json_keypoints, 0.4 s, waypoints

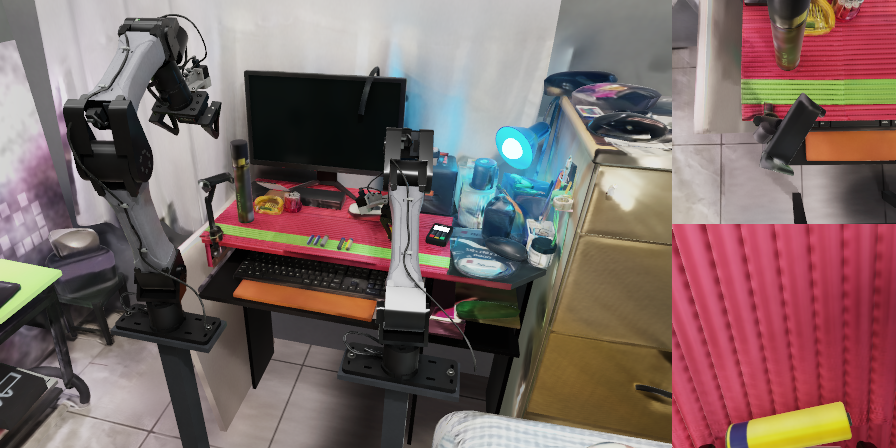R 477 -160 18, -1 -1 -100, 99 -14 -1, 63. L 274 271 327, 50 0 -86, 0 -100 -1, 91. Camera -626 -267 669, 84 21 -50, 24 -97 0
{"right": {"points": [478.2, -158.7, 138.0, 435.8, -153.8, 18.5, 517.7, -165.4, 17.5]}, "left": {"points": [213.7, 270.8, 431.1, 273.9, 215.6, 327.1, 274.3, 327.0, 327.8]}}

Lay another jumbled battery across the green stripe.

{"right": {"points": [477.7, -158.8, 138.7, 437.4, -153.7, 18.5, 519.1, -165.3, 18.9]}, "left": {"points": [212.6, 270.5, 431.8, 273.3, 215.2, 328.0, 273.5, 326.9, 328.6]}}
